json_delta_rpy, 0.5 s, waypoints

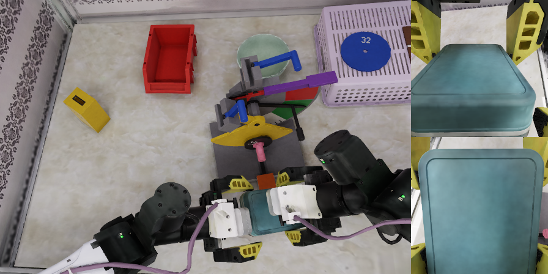R 163 -35 159, 2 66 -75, 96 18 19, 77. L 146 29 157, 23 -88 -42, -97 -17 -17, 93. Camera -2 15 853, 40 14 -91, 6 -99 -13

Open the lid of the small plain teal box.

{"right": {"position": {"x": 0.2, "y": 0.2, "z": 0.5}, "rotation": {"roll": 0.1, "pitch": -0.1, "yaw": 0.0}, "grip": 0.71}, "left": {"position": {"x": 4.0, "y": 1.2, "z": -0.3}, "rotation": {"roll": 0.1, "pitch": 0.0, "yaw": 1.3}}}
